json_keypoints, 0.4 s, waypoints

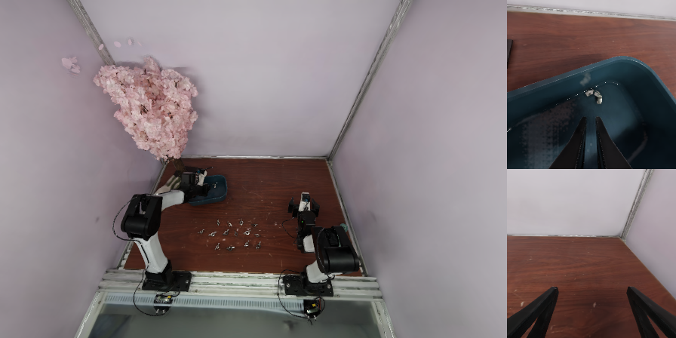R 363 -318 111, 97 -13 -22, -12 -99 7, 93. L 473 214 47, 63 -31 -71, -25 -95 19, 14. Camera -101 -86 930, 63 3 -77, 3 -100 -1
{"right": {"points": [246.9, -302.1, 137.7, 369.4, -262.2, 106.6, 356.0, -373.8, 114.9]}, "left": {"points": [397.3, 250.7, 132.7, 468.7, 197.8, 50.4, 477.1, 230.0, 43.9]}}

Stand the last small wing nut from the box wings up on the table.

{"right": {"points": [246.9, -301.8, 137.9, 369.5, -262.0, 106.9, 356.1, -373.5, 115.2]}, "left": {"points": [404.7, 246.3, 143.9, 478.4, 187.7, 67.6, 488.1, 219.5, 60.2]}}
